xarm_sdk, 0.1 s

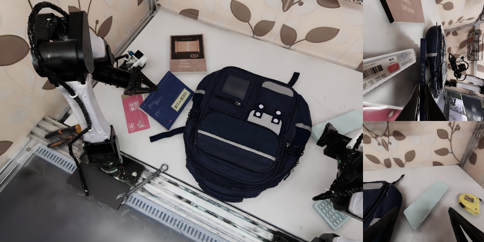R 360 -297 94, 96 5 -28, 3 -100 -8, 93. L 275 303 69, 37 -82 -44, -4 -49 87, 9. Camera -122 2 706, 44 22 -87, 43 -90 0
right.set_servo_cartesian([359.6, -297.1, 93.6, -163.5, -73.2, -14.1])
right.set_gripper_position(850)
left.set_servo_cartesian([274.6, 303.0, 68.7, 117.0, -12.4, 18.2])
left.set_gripper_position(84)

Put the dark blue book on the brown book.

right.set_servo_cartesian([359.7, -297.0, 93.8, -163.4, -73.2, -14.1])
left.set_servo_cartesian([282.3, 308.4, 107.7, 114.8, -10.8, 25.3])
left.set_gripper_position(0)
